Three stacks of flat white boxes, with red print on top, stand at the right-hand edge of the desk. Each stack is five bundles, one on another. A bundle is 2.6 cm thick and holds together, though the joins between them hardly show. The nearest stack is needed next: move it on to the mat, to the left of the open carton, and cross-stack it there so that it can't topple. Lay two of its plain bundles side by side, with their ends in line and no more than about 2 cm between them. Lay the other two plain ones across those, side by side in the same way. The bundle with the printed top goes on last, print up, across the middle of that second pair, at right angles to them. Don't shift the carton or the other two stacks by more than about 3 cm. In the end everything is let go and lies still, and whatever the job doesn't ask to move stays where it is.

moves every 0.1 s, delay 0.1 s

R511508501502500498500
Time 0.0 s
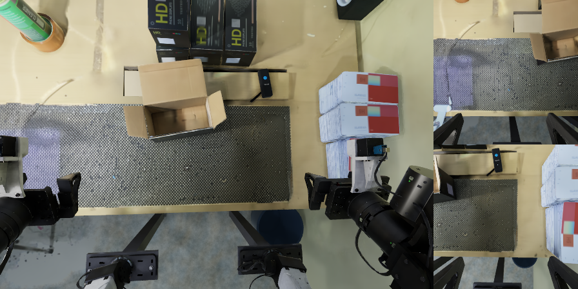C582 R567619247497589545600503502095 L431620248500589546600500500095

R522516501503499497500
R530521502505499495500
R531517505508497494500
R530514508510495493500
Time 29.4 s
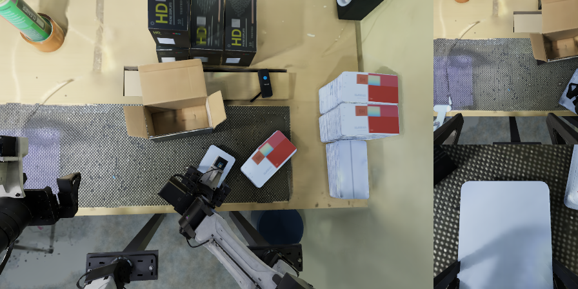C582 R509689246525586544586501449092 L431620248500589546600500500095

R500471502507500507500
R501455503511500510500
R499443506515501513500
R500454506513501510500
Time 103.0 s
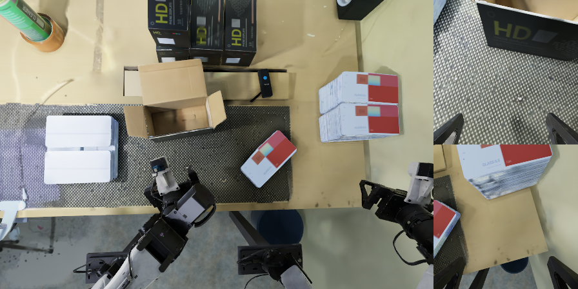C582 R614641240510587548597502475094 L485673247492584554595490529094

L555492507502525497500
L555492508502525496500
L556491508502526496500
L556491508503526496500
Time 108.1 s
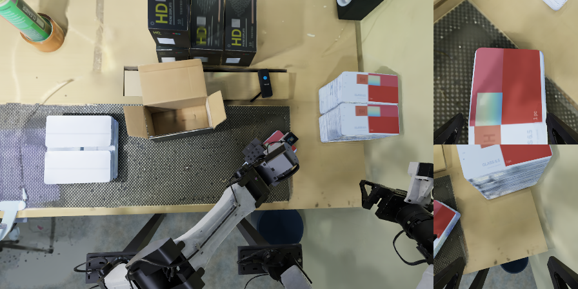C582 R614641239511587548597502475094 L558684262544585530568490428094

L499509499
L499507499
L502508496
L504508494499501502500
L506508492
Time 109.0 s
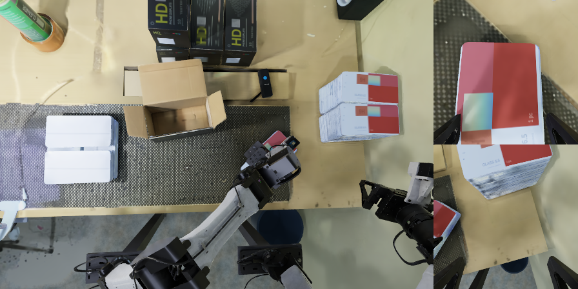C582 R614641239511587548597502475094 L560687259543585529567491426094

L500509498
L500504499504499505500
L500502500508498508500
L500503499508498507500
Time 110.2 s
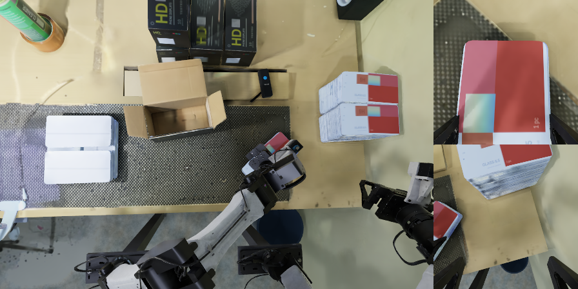C582 R614641239511587548597502475094 L561688259537586535568500427094

hold
hold
hold
L499500500500500500460
L499500500500500500460
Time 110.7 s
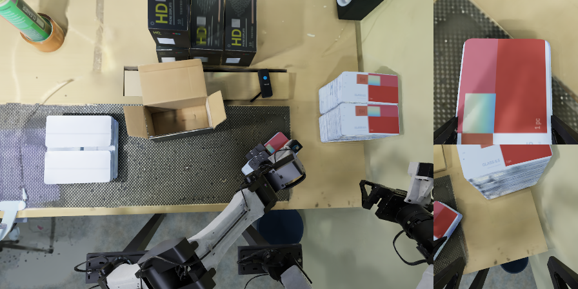C582 R614641239511587548597502475094 L560689259537586535568500427092

L499500500500500500460
L499500500500500500460
L499500500500500500460
L500500499
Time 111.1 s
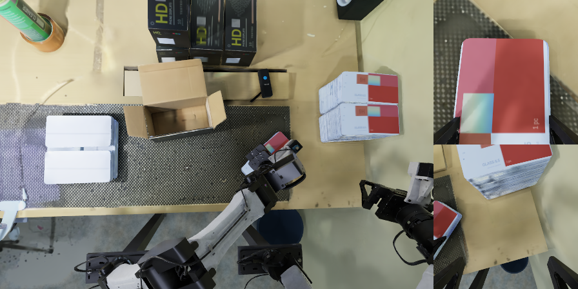C582 R614641239511587548597502475094 L560689259537586535568500427090

L500500499
L498486499501500498490
L497472500503500495490
L485468496503498495490
L474464492504496495490
L468463492504494494490
L469462495505492492490
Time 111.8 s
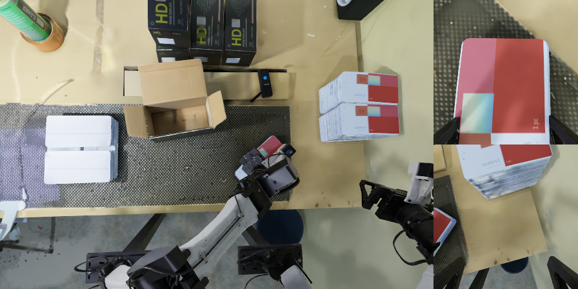C582 R614641239511587548597502475094 L553688254533588534569502427090

L471462499506491490490
L472462502507490490490
L472463503508490489490
L472463502508490489490
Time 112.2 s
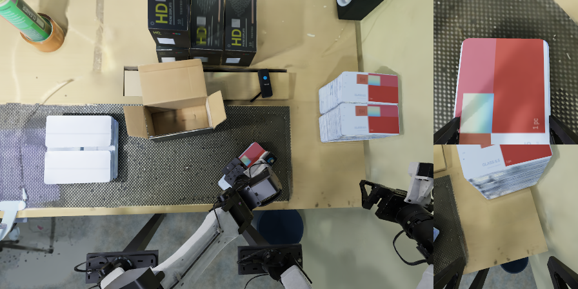C582 R614641239511587548597502475094 L539686249529589536573504432090

L471465501507490489490
L471466502507490489490
L471467502507490490490
L470469501507490490490
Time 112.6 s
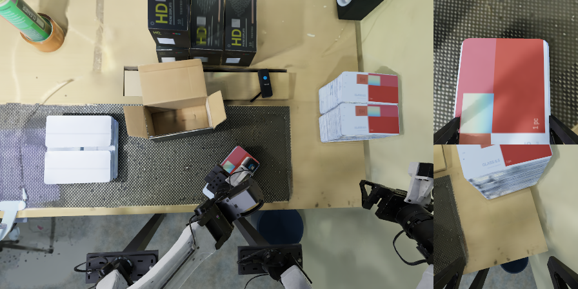C582 R614641239511587548597502475094 L526682245526588539578505438090

L469471500507490491490
L468473500507490491490
L467474501507490492490
L466475501506490492490
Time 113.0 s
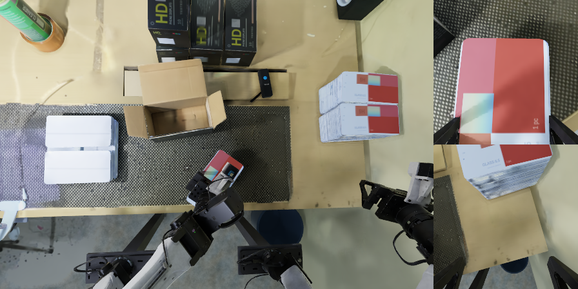C582 R614641239511587548597502475094 L513679241524587544583505444090

L465477501506490493490
L463479500505490494490
L461481500505490495490
L460482500505490495490
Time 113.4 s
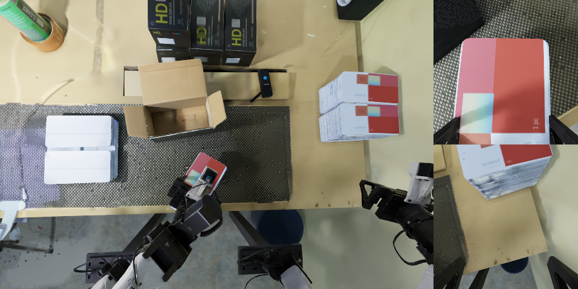C582 R614641239511587548597502475094 L500675239522585548587505451090

L460482501505490495490
L460483501504491496490
L460484502504492497490
L461486501504493497490
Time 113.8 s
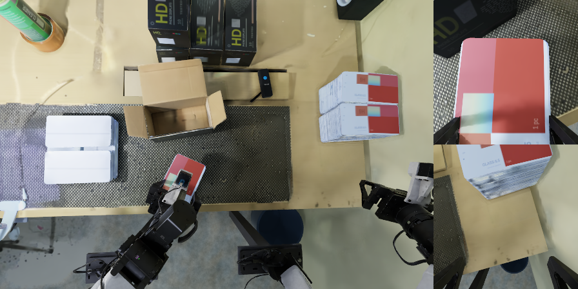C582 R614641239511587548597502475094 L486672238517584552592505461090

L462487500503495497490
L463488499503496497490
L463487500503496497490
L464488500503497497490
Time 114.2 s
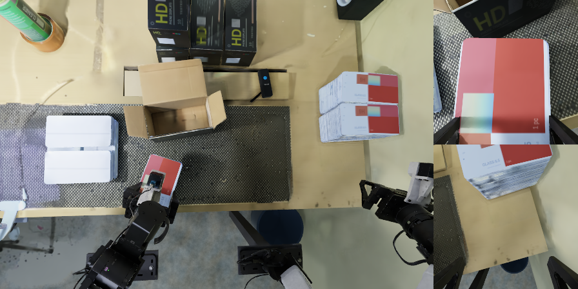C582 R614641239511587548597502475094 L471670238511583554596505472090

L465488500503497497490
L466489500503498497490
L467489501504499497490
L468489503504499497490
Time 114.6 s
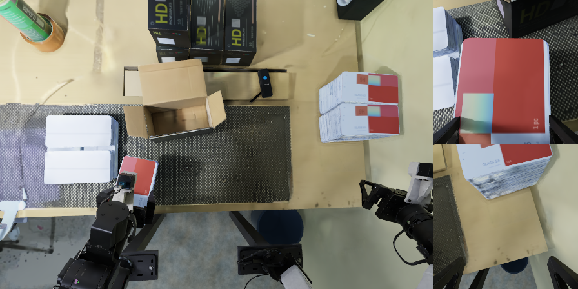C582 R614641239511587548597502475094 L455668237506583555598505482090

L469489507505499498490
L471488511506500498490
L472486517507500498490
L472484523507501498490
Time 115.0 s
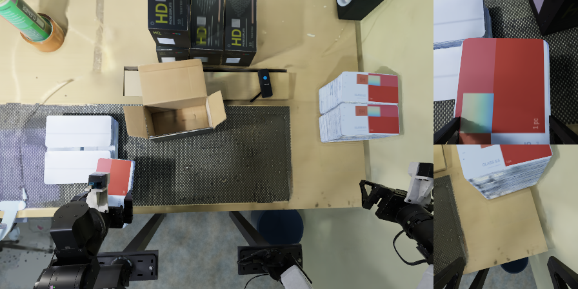C582 R614641239511587548597502475094 L441669236500585553600505492090

L474480532509501498490
L474475541513501499490
L476473549515501500490
L477474553515499500490
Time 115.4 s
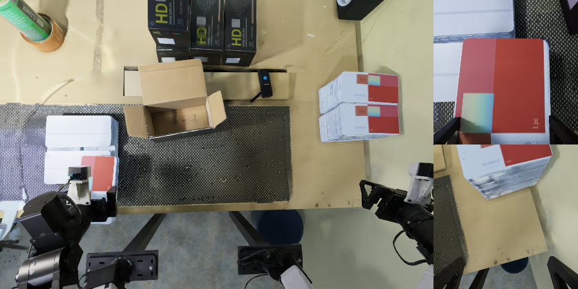C582 R614641239511587548597502475094 L431671239499587549600503497090

L476474556515498501490
L475475557516497501490
L473477556515498501490
L473479554515500501490
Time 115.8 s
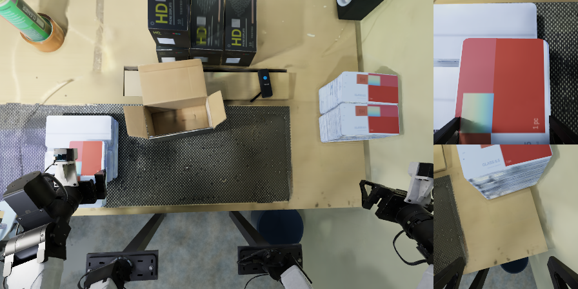C582 R614641239511587548597502475094 L423672250496587549600503502090

L481477544514501501490
L486483538512502500490
L490487534510503500490
L489492532509503499490
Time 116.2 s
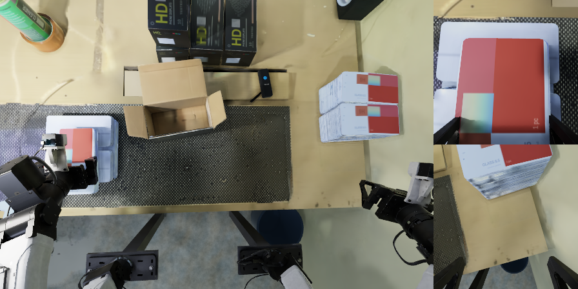C582 R614641239511587548597502475094 L416674258495586550600503504090

L492488527510502500490
L495482522511502500490
L498481517510502500490
L498481516509502500490
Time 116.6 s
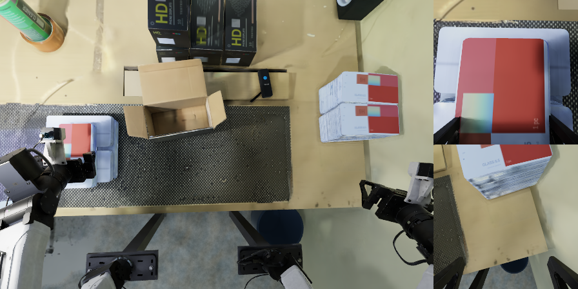C582 R614641239511587548597502475094 L415676262496586550600502503090

L498487516508502499490
L498492516506502499490
L498496515505502499490
L499496513504502499490
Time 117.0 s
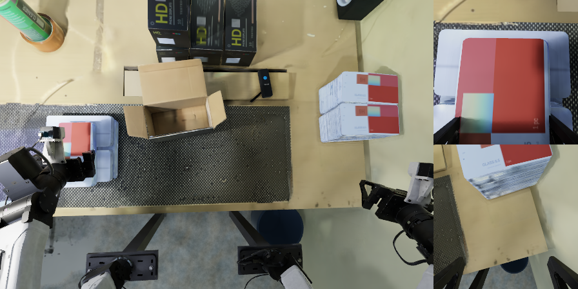C582 R614641239511587548597502475094 L414676263497586551600501503090

L499498510504501499490
L499501509503501499490
L499504508502501499490
L499507508501501498490
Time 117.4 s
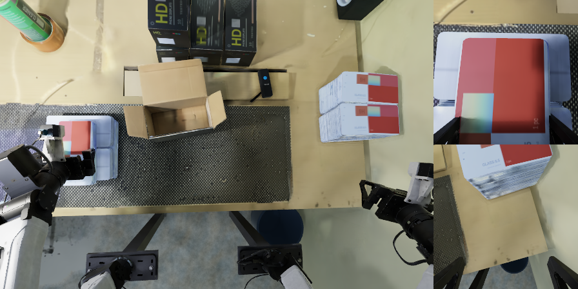C582 R614641239511587548597502475094 L414676264498586551600501503090

L500509507
L500508505
L501508503
L501508502
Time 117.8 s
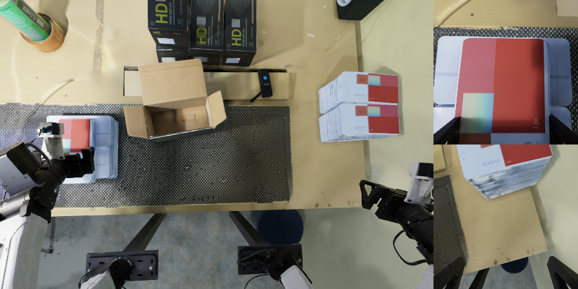C582 R614641239511587548597502475094 L414676265498586551600500502090

L501508502
L501508502
L501508502
L501508501
L501508500
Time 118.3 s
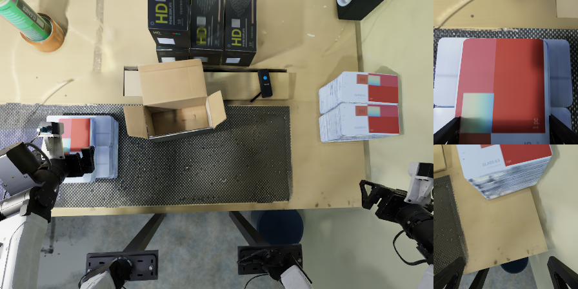C582 R614641239511587548597502475094 L414676265499586552600500502090

L501508500
L501508500
L501508500
L501508500
L501508500
L500504500499500500514
L500500500500500500506
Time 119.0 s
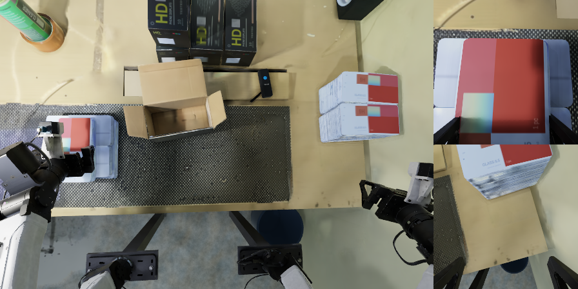C582 R614641239511587548597502475094 L414676266499585552600500502090

L500487500504500502505
L500471500508500503500
L500455500513500505500
L500445500516500507500
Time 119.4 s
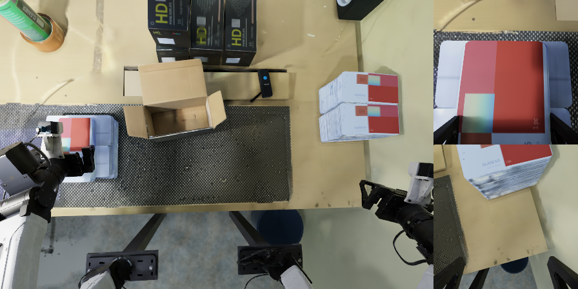C582 R614641239511587548597502475094 L413674266498584554600501502094

L504451489509500504500
L508462479500501500500
L512470471493501498500
L513471467490501497500
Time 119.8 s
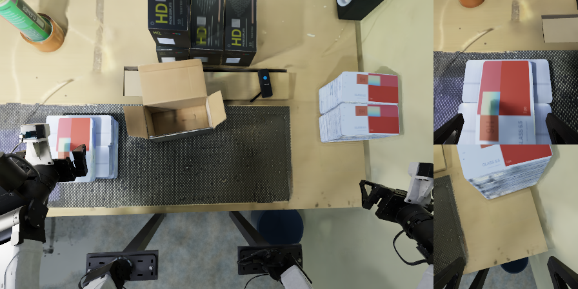C582 R614641239511587548597502475094 L414659265494578562600506502094

L515472462489501496500
L516472460488501495500
L517474458487501495500
L518474458487501495500
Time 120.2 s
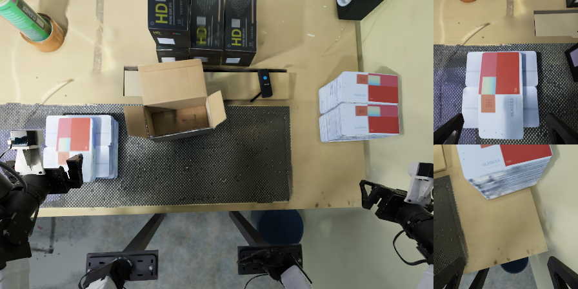C582 R614641239511587548597502475094 L417650258497583556600504501094

L515483466490501496500
L511492474493500497500
L508498481495500498500
L506498487497500498500
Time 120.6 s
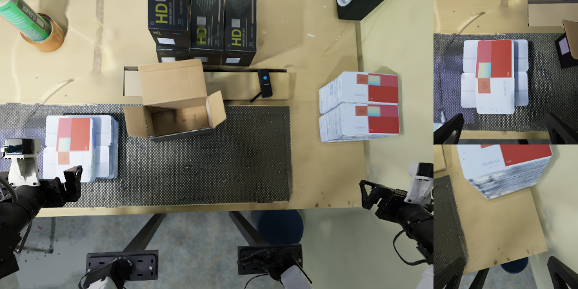C582 R614641239511587548597502475094 L420645251500587549600500500094

L504496490
L504495492
L503495494
L502495496
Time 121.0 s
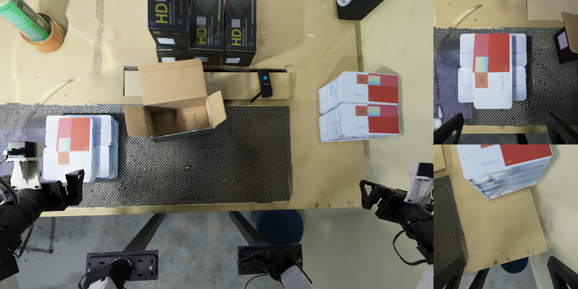C582 R614641239511587548597502475094 L421645249501588547600499500094

L501497499
hold
hold
hold
